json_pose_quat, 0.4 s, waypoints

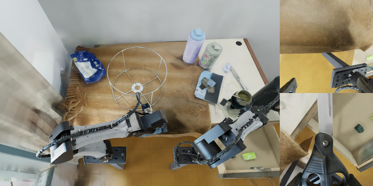R 91 -383 77, -1 0 -100, -71 -71 1, 69. L 108 -29 118, 23 -39 -89, 13 -90 43, 93. Camera -127 36 914, 48 2 -88, 1 -100 -2
{"right": {"position": [0.091, -0.383, 0.077], "rotation": [0.002, 0.924, -0.382, -0.005], "gripper": 0.069}, "left": {"position": [0.108, -0.029, 0.118], "rotation": [0.211, 0.969, 0.087, 0.098], "gripper": 0.093}}

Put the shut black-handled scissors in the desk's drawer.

{"right": {"position": [0.081, -0.470, -0.037], "rotation": [0.001, 0.836, -0.549, -0.005], "gripper": 0.066}, "left": {"rotation": [0.212, 0.968, 0.087, 0.099]}}
